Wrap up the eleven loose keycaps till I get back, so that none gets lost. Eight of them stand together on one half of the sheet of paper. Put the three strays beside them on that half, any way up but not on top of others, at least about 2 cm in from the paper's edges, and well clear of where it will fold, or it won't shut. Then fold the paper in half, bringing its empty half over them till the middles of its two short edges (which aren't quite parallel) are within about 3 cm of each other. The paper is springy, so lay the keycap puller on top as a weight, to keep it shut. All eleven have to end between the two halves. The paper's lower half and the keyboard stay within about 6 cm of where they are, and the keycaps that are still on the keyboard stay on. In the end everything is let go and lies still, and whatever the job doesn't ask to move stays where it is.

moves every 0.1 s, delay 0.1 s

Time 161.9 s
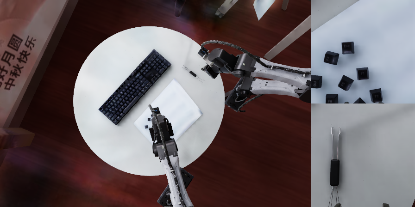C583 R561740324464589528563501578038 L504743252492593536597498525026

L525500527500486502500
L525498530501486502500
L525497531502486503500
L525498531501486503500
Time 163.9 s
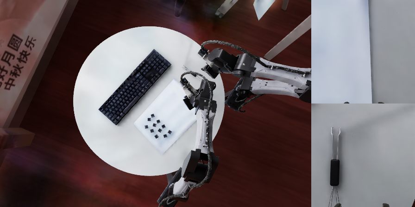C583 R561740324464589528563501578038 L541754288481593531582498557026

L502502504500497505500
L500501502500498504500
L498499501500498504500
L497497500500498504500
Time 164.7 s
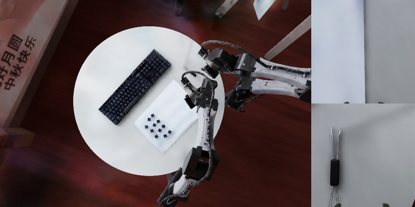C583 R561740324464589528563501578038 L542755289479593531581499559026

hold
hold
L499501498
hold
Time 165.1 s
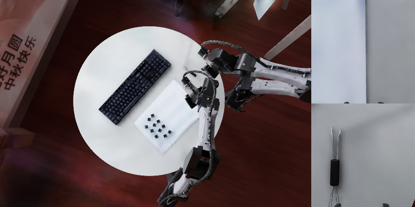C583 R561740324464589528563501578038 L542754289476592531581501559026

hold
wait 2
L500503501
L500506500501499499500
L499506500
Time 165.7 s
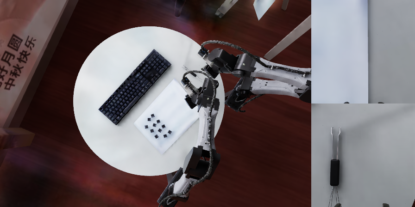C583 R561740324464589528563501578038 L541755289475592530580502559026

L499509499
L499512498
L499513498
L499514498
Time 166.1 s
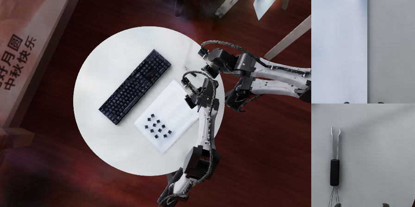C583 R561740324464589528563501578038 L542755289475592531580501560026

L499514498
L499513498
L499513498
L499514498
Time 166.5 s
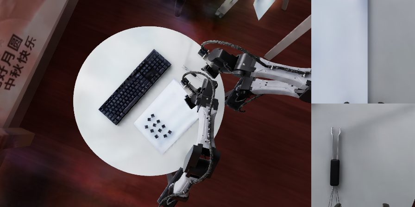C583 R561740324464589528563501578038 L542758289475592530580501560026

L499513497
L499514497
L499516497
L500500500
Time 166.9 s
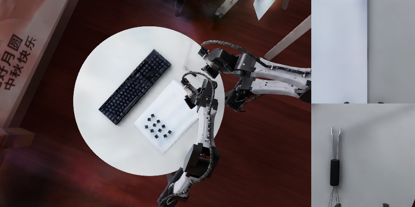C583 R561740324464589528563501578038 L542759289475592531580501560026

L500500500500500500500
hold
hold
L499501500500500500489
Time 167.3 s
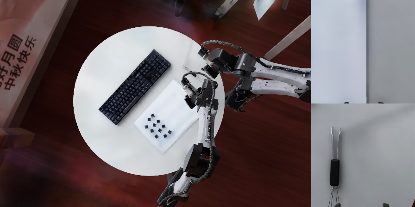C583 R561740324464589528563501578038 L542759289475592531580502560026

L499502500500500500489
L500502500500500499494
hold
hold
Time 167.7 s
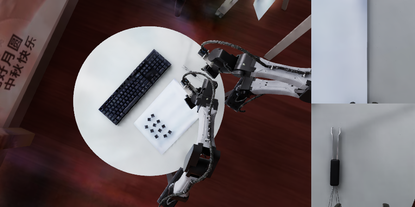C583 R561740324464589528563501578038 L541759289474592531580502560016

L502502499
L502502499500500499493
L501502499500500499493
L501502499
L501502499
L501501499
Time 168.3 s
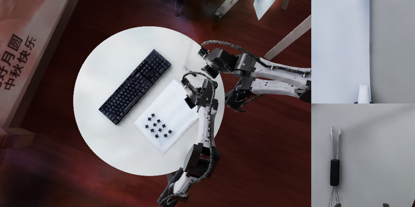C583 R561740324464589528563501578038 L541759290475591531580502560009

hold
L501501499499500500490
L501501499499500500490
L501501499499500500492
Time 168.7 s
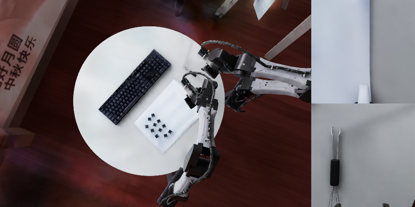C583 R561740324464589528563501578038 L541759290475591531580502560008

L500501499499500500492
L500501499499500500492
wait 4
L500494500501500500492
L500489500502500500492
L499484500
L499479499503500500492
L498474498504500500492
L498468497505500500492
L495461496507499500492
L493456496508499500492
L491452495510499500492
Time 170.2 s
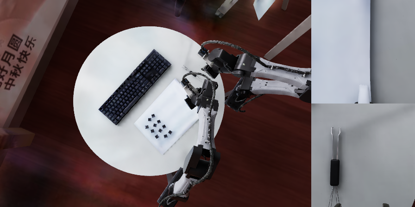C583 R561740324464589528563501578038 L542758289475592531580501560008

L490451494510499500492
L488450491511498499492
L485449490512497499492
L480449487512496499492
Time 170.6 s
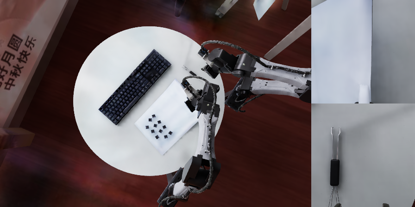C583 R561740324464589528563501578038 L540748285477590536580496560008

L477448486513496498492
L475451484514495498492
L474453482514495498492
R493509491 L473458481514495498492
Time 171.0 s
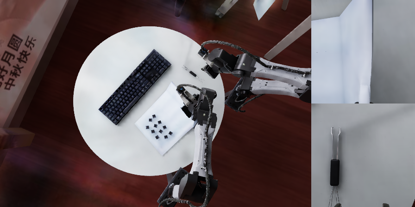C583 R561740324464589528563501578038 L534738279478588541577490563008

R486517482 L472461481513494497492
R481526474 L471466479513494497492
R479529475501503500500 L471469479512494497492
R484518487502506502500 L479475486511496498492
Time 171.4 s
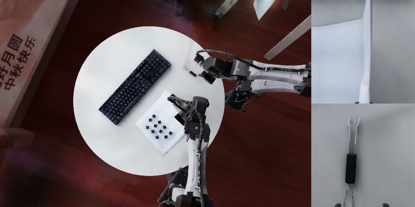C583 R557746317465590525559500581038 L526731271478586546572483567008

R488507498502507504500 L479478486510496498492
R493499506502507505500 L477481483510496498492
R497499506502505503500 L472485476510495497492
R499500505502504502500 L469485475510494496492
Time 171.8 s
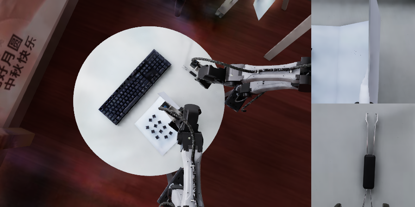C583 R554749313464590526560501580038 L521729266480586547569478569008

R500501504502503501500 L471489477510496496492
R501501503 L473493479510497496492
R500501502 L475500479509498496492
L476502481509499496492
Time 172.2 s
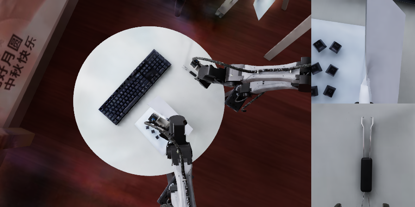C583 R554749314464589528562500578038 L510731255482586548559471575008

L477504483509500496492
L478506485509501496492
L480508487509502496492
L482508490510503497492
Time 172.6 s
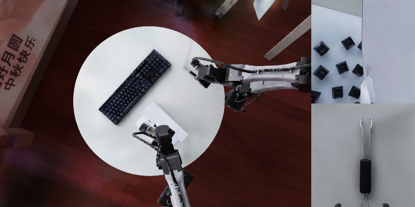C583 R553749315464589529563500578038 L502738246487587548552465578008

L484507493511504498492
L485506495511504500492
L486504498511505501492
L487503499511505502492
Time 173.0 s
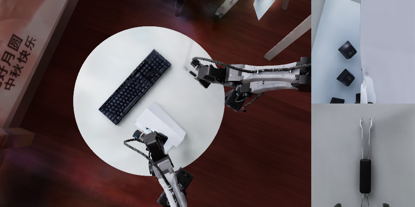C583 R554749315464589529563500578038 L497746240493587549548460578008

L490497503510504504492
L491498503509504504492
L491498504508504504492
L490499502507503504492
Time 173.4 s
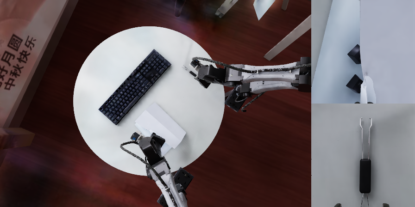C583 R554749315464589529563500578038 L496749239496585553548455575008

L492501502506502505492
L493500503507502505492
L492500502507502505492
L491497503506502505492
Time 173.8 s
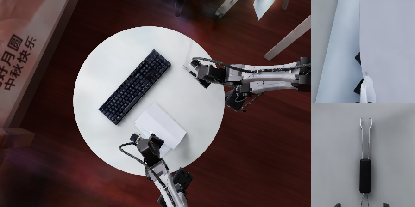C583 R554749315464589529563500578038 L495752238497584555547453574008

L492497503506502505492
L492497504506502506492
L492500503505502505492
L493498503505502505492
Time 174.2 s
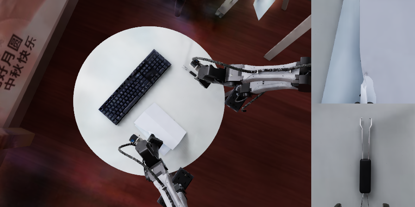C583 R554749315464589529563500578038 L494754237498583556547452574008

L493495504505502505492
L494493504505501506492
L494493503504501506492
L494493503504501506492
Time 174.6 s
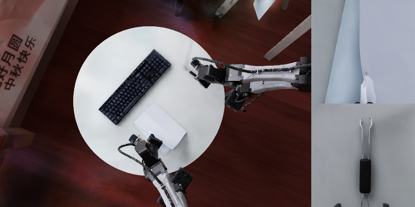C583 R554749315464589529563500578038 L493755237498582557547451573008

L494493503504501505492
L495493503504501505492
L495493502503500504492
L496494502502500503492
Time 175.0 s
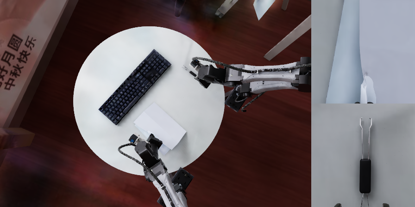C583 R554749315464589529563500578038 L493754237497581558549451572008

L497496501
L498499500
hold
hold
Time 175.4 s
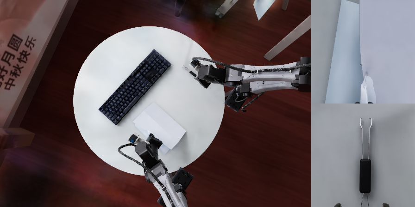C583 R554749315464589529563500578038 L492753238496580560551450571008

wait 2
R498507504
R495513507
R494514508
R491511508
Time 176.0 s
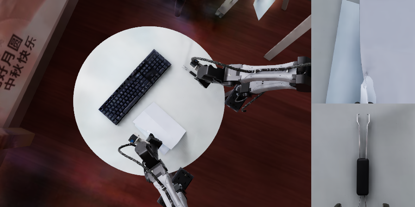C583 R554753315467590528563499578038 L492753238495580559551451571008

R488507507501498504500
R488506507501499504500
R489505506501499504500
R489504505500499504500
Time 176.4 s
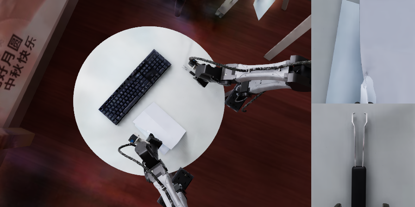C583 R553757317467590528563499578038 L492753238495580559551451571008

R489504505501499503500
R490505505
R492504504
R494502504
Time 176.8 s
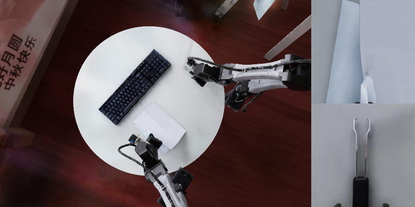C583 R551759318466590528562499578038 L492753238495580559551451571008

R497502503
R499502502500500501486
R500502501500500500486
R501502501500500500492
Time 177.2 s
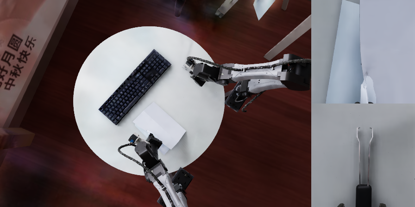C583 R550759318463589528562501578029 L492753238495580559551451571008

R502502501
R502502501
R502502501
R502502500500500499476
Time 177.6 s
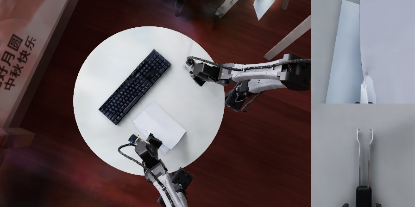C583 R549759319463588529562501578025 L492753238495580559551451571008

R502502500500500499476
R503502500500500498488
R503502500500500498488
R503502500499500498488
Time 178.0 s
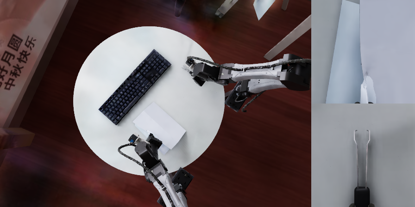C583 R549759319462588529562501578013 L492753238495580559550451571008

R503502500
R503502500
R503502499
R503502499
R503502499
R503502499
R502501499
R502501499
R501488499
R501475499499499500490
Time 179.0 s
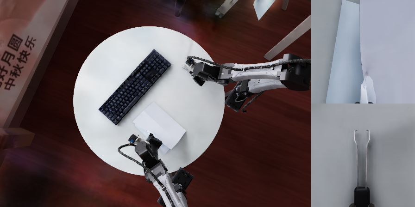C583 R549759319463588529562501578013 L492753238495580559550451571008

R496455491498496501490
R488439484497494504490
R475445473497493506490
R472462464497493506490
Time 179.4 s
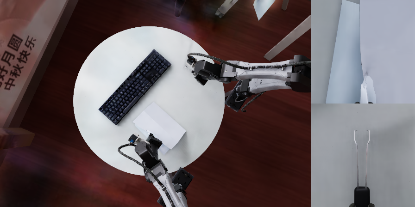C583 R549749317464590525560501580013 L492753238495580559550451571008

R475481458496495504490
R481489471497499503490
R475486474498501506490
R469483472498501509490
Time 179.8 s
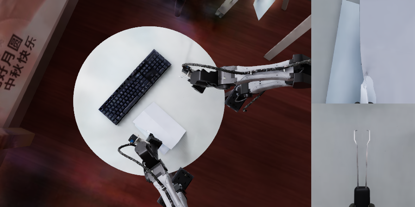C583 R545746306464592519552503585013 L492753238495580559550451571008

R464481466499500510490
R468481473499501510490
R466481474498502510490
R464481471498502511490
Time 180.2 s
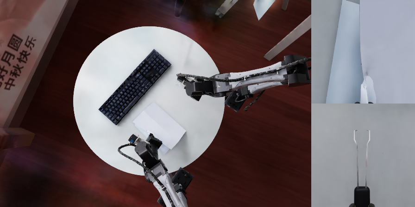C583 R539746295464592515549504587013 L492753238495580559550451571008

R460481464498500511490
R466482469498500510490
R465481470497501511490
R464480468497501511490
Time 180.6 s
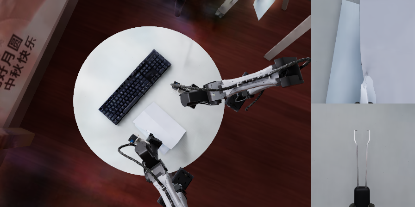C583 R533746286464592513546506588013 L492753238495580559550451571008

R460481462497500511490
R465481467497500511490
R466482468497500511490
R465481467497500511490
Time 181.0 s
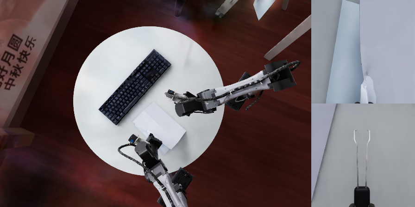C583 R527746277462592510544508589013 L492753238495580559550451571008

R460481459496499511490
R466481465496500510490
R467482466496500510490
R467482464496500510490
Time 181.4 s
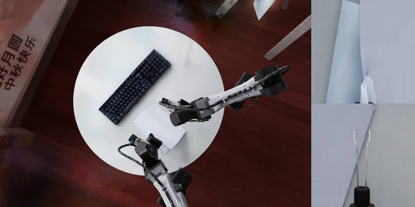C583 R520745268460591508541510591013 L492753238495580559550451571008

R464482457496499510490
R470483465496499509490
R471487467496499508490
R471490468496499508490
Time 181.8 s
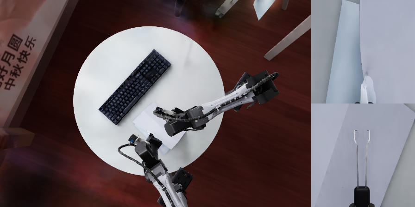C583 R513745257457590504538513592013 L492753238495580559550451571008

R468492465496499508490
R476490472496499508490
R478490475496499508490
R478490476495499508490 L502499502
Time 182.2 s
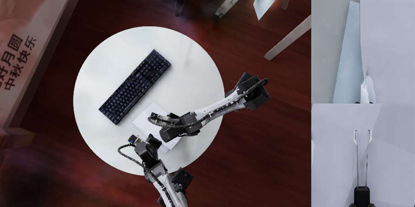C583 R508748252457590504537513592013 L492754237494581558550452572008

R475491473495499509490 L502498503
R477490474494498509490 L503498503
R480489477494498509490 L502498502
R483491482495499508490 L502499502
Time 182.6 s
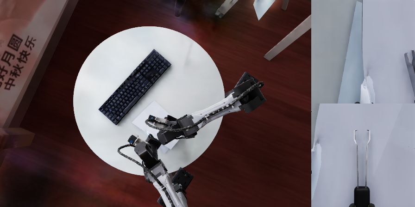C583 R505750249457590503536514592013 L491754237494581558549452572008

R484493483495499508490 L501499502
R485493484496499507490 L501499502
R486495484496499507490
R488497485496500506490
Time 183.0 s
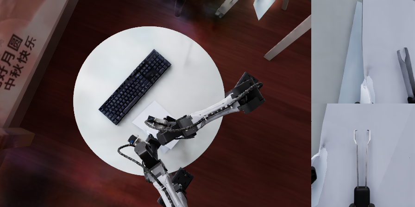C583 R504751248456590502536515592013 L492753237494581558549451572008

R488499485496500506490
R488498485496499506490
R489497485496499506490
R489497485496499506514
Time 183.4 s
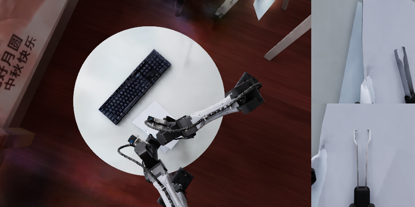C583 R503752248455589502536515592013 L491754237494581558549452572008

R489496485496499506514
R489496485496499506512
R492497488497500505500
R492497489497500505500
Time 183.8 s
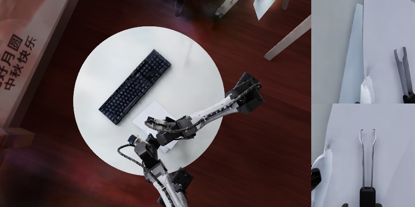C583 R502752247454589502535517592025 L491753238494580559550451572008

R492496489497500504500
R492496490496500504500
R492496490496499504500
R492495490496499504500
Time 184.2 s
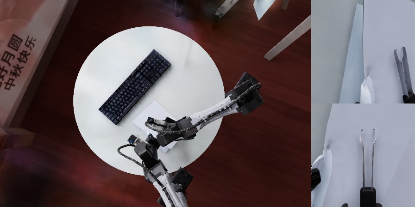C583 R502752247454589503536516592026 L491753238494581559550451572008

R492496490496499504500
R492496490496499504500
R492496490496499504500
R492496490496499504500
R492496490496499504500
R494495492496499504500
R496494494496499504500
R496494494496499504500
R495494492496499503496
R493494490496499503500
R492494489496499503494
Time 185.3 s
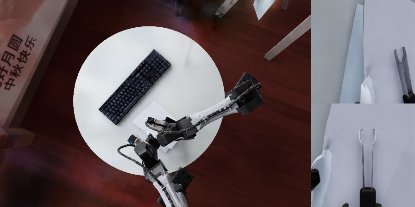C583 R502752247453588503536516592025 L491753238494581559550451572008

R490493487496499504500
R489493487496499504500
R489493486495499504500
R489493486495499504500
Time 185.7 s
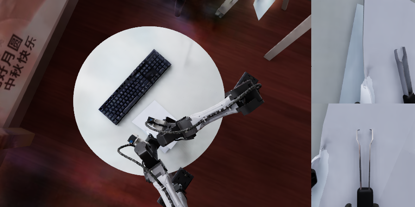C583 R503752247454589504536514592020 L491753238494581559550451572008

R489493486495499504500
R489493486495499504507
R489493486495499504507
R490493487495499504500
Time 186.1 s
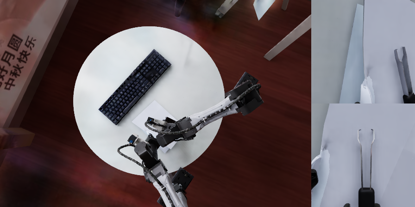C583 R502752247454589504536514592022 L491753238494581559550451572008

R490493489495499504500
R490493489495499504500
R490493489495499504500
R490493489495499504500
R490493489495499504500
R490493489495499504500
R490493489495499504500
R490493489495499504500
R490493489495499504500
R490493489495499504500
R490493489495499504500
R495493494495499504500
R499492498495499504500
R501492501495499504500
R501492501495499503500
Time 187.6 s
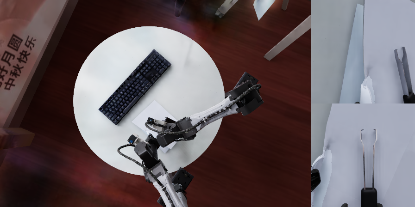C583 R502752247452588503535516592026 L491753238494581559550451572008

R502493499496499502500
R502493498497499501500
R501493497497499500500
R499493496497499500500
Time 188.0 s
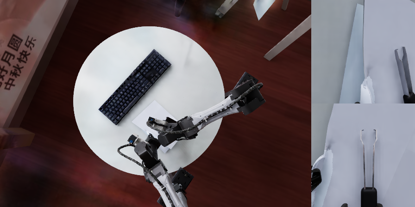C583 R502752247451587502535517592026 L491753238494581559550451572008

R497493494497499500500
R495494492497499500500
R495494493497499500500
R493494491497499501494
R491494490497499501494
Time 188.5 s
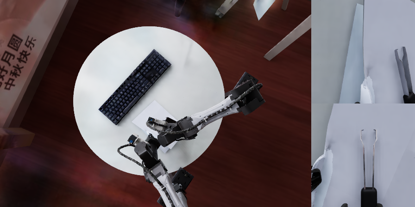C583 R502752247452587503535516592026 L491753238494581559550451572008

R490494489496499501500
R492495490497499501500
R497496493
R498496494
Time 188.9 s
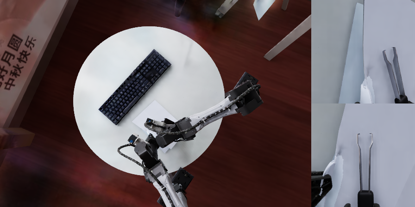C583 R500752245451587501535518592021 L492753238494580559550451571008

R498496495
R498496495
R498496495
R498496495
R499497497
